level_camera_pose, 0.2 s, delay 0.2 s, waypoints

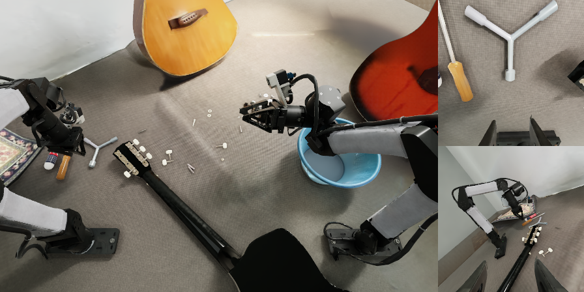R 63 483 366, -100 -8 1, -3 58 82, 50. L -450 625 333, 1 100 -7, 100 -2 -1, 34. Camera 734, -1 87 49, 100 2 0
R516621341400492501497558582050 L387656333501600493600498499034

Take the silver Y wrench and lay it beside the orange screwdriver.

R516621342400493502497557582051 L387647336501600498600499499035
